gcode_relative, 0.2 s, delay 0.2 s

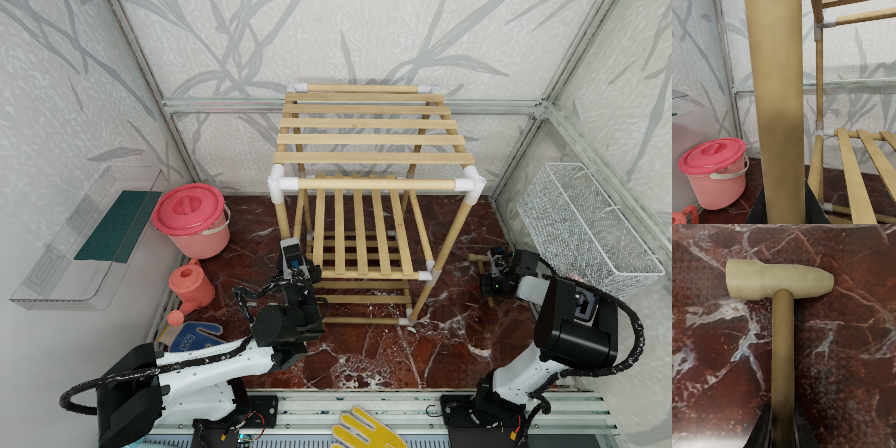R 349 -421 14, 53 -2 -85, -5 -100 0, 15. L 258 163 356, 94 29 15, 30 -95 -2, 16. Camera -120 64 893, 63 -1 -78, 0 -100 1

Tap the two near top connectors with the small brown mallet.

T1 G91 G1 X-3.7 Y19.8 Z52.8 A-6.1 B-3.7 C2.2 S0.0
T2 G91 G1 X-0.3 Y-0.5 Z-0.1 A0.0 B0.0 C0.0 S0.0
